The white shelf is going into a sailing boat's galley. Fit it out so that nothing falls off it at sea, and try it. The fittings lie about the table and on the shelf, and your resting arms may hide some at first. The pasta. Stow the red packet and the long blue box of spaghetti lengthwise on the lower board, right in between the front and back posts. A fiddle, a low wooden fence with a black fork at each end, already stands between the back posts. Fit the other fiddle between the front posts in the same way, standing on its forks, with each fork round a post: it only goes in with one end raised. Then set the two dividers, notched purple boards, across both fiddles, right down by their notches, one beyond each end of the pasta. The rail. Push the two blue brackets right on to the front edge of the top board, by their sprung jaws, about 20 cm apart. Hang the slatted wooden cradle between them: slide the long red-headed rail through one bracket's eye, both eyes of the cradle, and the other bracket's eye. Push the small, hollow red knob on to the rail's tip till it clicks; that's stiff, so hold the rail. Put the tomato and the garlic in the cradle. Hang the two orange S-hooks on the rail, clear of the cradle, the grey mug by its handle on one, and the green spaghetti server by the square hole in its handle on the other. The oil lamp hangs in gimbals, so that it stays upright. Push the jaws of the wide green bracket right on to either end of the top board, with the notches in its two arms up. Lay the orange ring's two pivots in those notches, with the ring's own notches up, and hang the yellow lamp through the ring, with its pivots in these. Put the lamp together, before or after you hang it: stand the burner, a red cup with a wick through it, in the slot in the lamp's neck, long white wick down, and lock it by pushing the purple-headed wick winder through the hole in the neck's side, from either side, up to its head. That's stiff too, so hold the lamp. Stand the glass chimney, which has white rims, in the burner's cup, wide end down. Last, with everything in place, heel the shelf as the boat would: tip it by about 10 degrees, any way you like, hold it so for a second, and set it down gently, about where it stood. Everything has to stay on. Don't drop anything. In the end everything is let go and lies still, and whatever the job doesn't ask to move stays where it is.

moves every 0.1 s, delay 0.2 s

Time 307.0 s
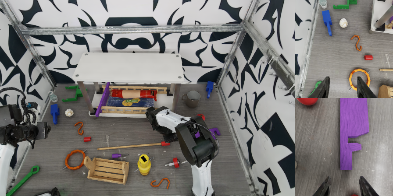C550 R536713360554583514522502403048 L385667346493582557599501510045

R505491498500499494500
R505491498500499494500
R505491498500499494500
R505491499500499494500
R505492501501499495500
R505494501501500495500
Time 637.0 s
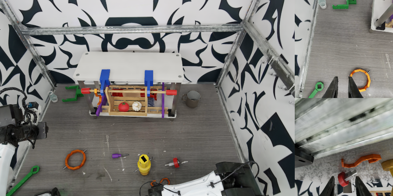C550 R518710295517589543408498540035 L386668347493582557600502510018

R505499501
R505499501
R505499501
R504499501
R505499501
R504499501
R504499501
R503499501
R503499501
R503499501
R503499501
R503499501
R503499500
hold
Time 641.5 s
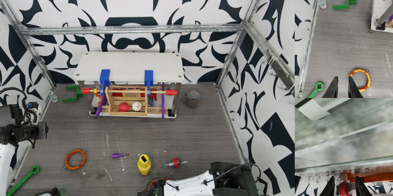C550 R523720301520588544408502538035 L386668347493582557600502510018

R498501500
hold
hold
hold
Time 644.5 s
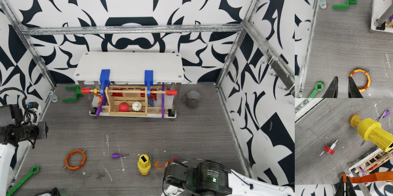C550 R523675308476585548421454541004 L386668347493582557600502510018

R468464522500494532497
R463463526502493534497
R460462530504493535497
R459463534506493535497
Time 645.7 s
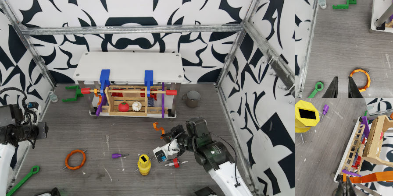C550 R512663338437560549467422553004 L386668347493582557600502510018

R487447533510493527497
R489439536511491530497
R493433538512491530497
R494429534514489528497
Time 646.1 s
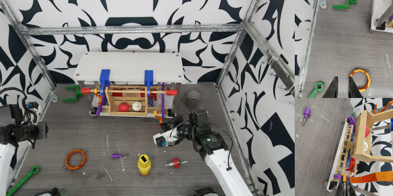C550 R512659351428547551485418555004 L386668347493582557600502510018

R491440519514488521497
R490453508513489514497
R490466499511491509497
R492472499510493507497
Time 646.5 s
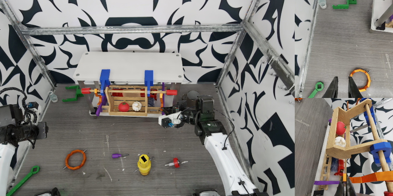C550 R512650362419530551499414551004 L386668347493582557600502510018

R494475500509494506497
R495478501508494505497
R495479499508495505497
R496477497508495504497
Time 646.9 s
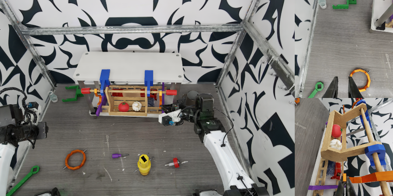C550 R512650364418528549500413550004 L386668347493582557600502510018

R496475496508495504497
R496476495508495504497
R496476495508495504497
R496476495508495504497
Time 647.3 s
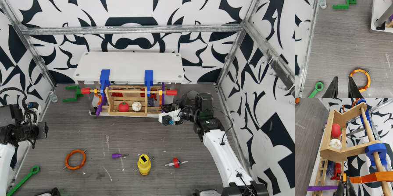C550 R511650364417527549501413549004 L386668347493582557600502510018

R496476495508496504497
R496476495508496504497
R496476495508496504497
R496476495508496504497
R496477495507496504497
R497479495507496503497
R497480495506496503497
R497480495506496503497
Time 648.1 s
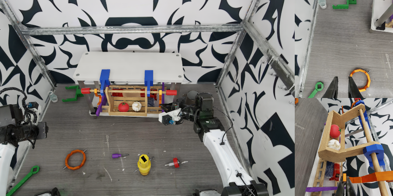C550 R511649364417526549501413548004 L386668347493582557600502510018

R497480495506497503497
R497480495506497503497
R498481496506497503497
R498481495506497502497
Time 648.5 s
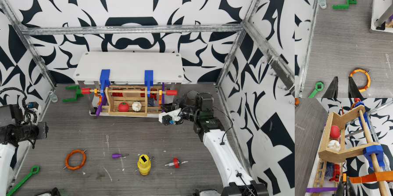C550 R511649364416525548501412548004 L386668347493582557600502510018

R498481495506497502497
R497481495506497502497
R497481495506497502497
R497482495506497502497
R497481495506497502497
R498481495506497502497
R498482495506497502497
R497482495506497502497
R497479495506495503497
R496476495507493504497
R496476495506493504497
R496480495506494503497
R497486496504496502497
R499491498503498501497
R500493499503499501497
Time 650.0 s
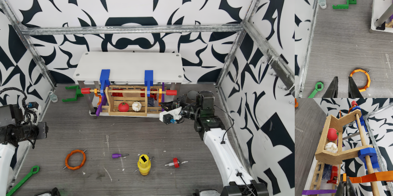C550 R511646364415523546501412547004 L386668347493582557600502510018

R500492498503499501497
R500492498503499501497
R499492498503498501497
R499492498503499501497
R500492498503499501497
R499492498503498501497
R499492498503498501497
R500492498503499501497
R500491498503499501497
R499491498503498501497
R499491498503498501497
R499491498503498501497
R500491498503499501497
R500490497503499501497
R499491497503498501497
R499488496504498501497
R498484495505497501497
R498484496505498501497
R498485495505498501497
R499491496503498501497
R499494497
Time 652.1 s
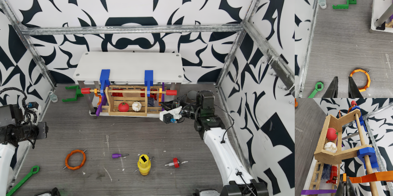C550 R511646365415523547501412547004 L386668347493582557600502510018

R499495497502499501497
R499495497
R499495497
R499495497
R499495497
R499495497
R499495497
R499496497
R499497497
R499498497
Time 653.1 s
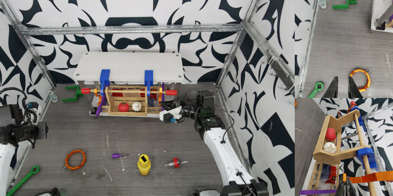C550 R511645365415522547502411545004 L386668347493582557600502510018

R499499497
R499499498
hold
hold
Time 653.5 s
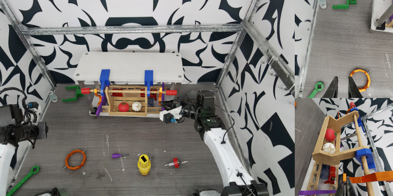C550 R511645364414522547502411545004 L386668347493582557600502510018

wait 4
R500505501
R501510503501499499497
R501512506
R501512509
R502512511
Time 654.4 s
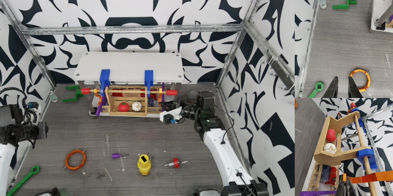C550 R511646364414522546502411545004 L386668347493582557600502510018

R502513511
R502512511
R502511511
R502512511
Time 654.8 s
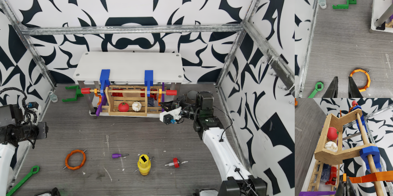C550 R511648366414521546501411545004 L386668347493582557600502510018

R502512511
R502513510
R502513509
R502515508
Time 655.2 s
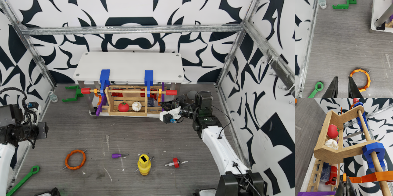C550 R511650368414521546501410544004 L386668347493582557600502510018

R502516507
R502516506
R502515505
R502515505
